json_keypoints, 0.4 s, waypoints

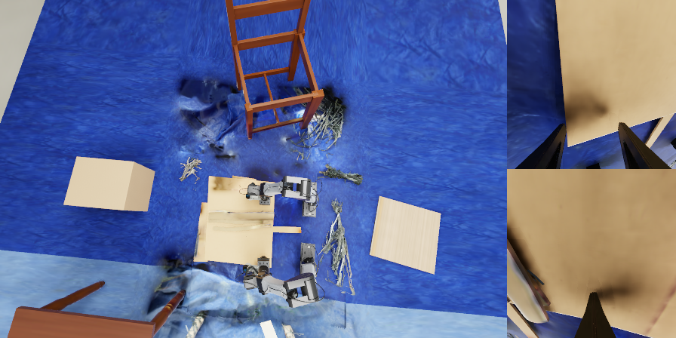R 266 -153 15, -5 21 -98, 4 -98 -21, 0. L 246 210 42, -2 -26 -96, 9 -96 26, 64. Camera 331 -47 1403, 2 -21 -98, -100 -9 0
{"right": {"points": [272.0, -178.9, 132.6, 265.8, -143.6, 17.6, 266.7, -163.2, 13.3]}, "left": {"points": [247.9, 241.5, 157.6, 249.7, 169.6, 52.8, 242.4, 250.1, 30.9]}}

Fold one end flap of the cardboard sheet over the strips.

{"right": {"points": [273.8, -179.8, 124.6, 271.2, -145.0, 9.4, 272.4, -164.6, 5.2]}, "left": {"points": [248.1, 287.8, 128.8, 252.2, 184.2, 55.7, 247.9, 250.9, 7.4]}}
